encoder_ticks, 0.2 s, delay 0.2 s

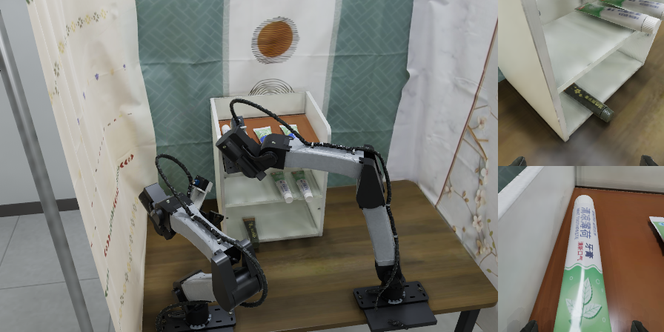R joints 70 108 113 -47 57 35, 290 118 339, 93 9 -36, 11 -99 4, 61. L joints 31 39 40 -64 63 60, 188 210 217, 64 -65 -41, -71 -70 0, 70. Camera -862 248 1061, 83 -12 -55, -15 -99 -1
2847,3281,3330,1516,2700,2449,61,2404,2494,2506,1323,2760,2731,70

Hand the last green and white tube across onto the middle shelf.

2830,3272,3271,1597,2693,2435,60,2404,2494,2506,1323,2760,2731,70
